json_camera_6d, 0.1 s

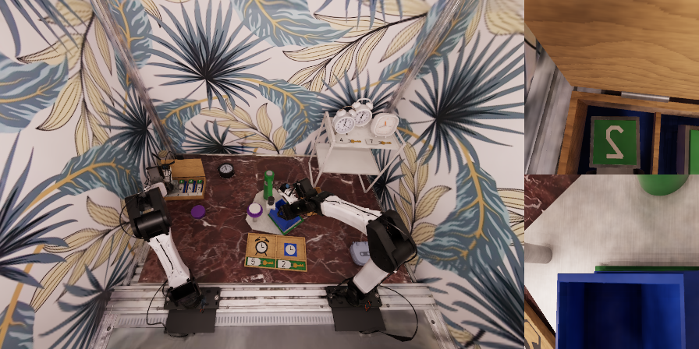R 97 172 893, -54 35 77, 75 -21 63, 50. L -473 65 1031, -18 1 98, 98 -11 18, 20. Camera 887, 3 -62 -79
{"right": {"position": [0.097, 0.172, 0.893], "rotation": [-0.378, -0.914, 0.148, 0.751, -0.209, 0.626], "gripper": 0.050}, "left": {"position": [-0.473, 0.065, 1.031], "rotation": [-0.105, -0.994, -0.009, 0.979, -0.105, 0.177], "gripper": 0.020}}

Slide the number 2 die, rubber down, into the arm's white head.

{"right": {"position": [0.097, 0.170, 0.891], "rotation": [-0.373, -0.918, 0.135, 0.748, -0.211, 0.630], "gripper": 0.037}, "left": {"position": [-0.473, 0.065, 1.031], "rotation": [-0.105, -0.994, -0.009, 0.979, -0.105, 0.177], "gripper": 0.004}}
